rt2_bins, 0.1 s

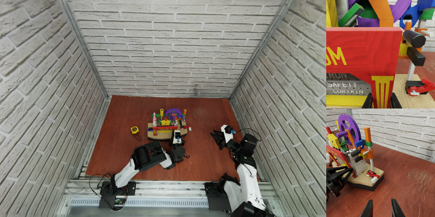R 266 -257 210, 75 62 -22, 64 -77 0, 25. L 322 -34 107, 100 7 -1, 7 -100 0, 22. Camera -107 56 915, 62 -1 -79, 1 -100 2

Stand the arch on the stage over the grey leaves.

0 128 128 128 128 128 128 186 128 128 128 128 128 128 255
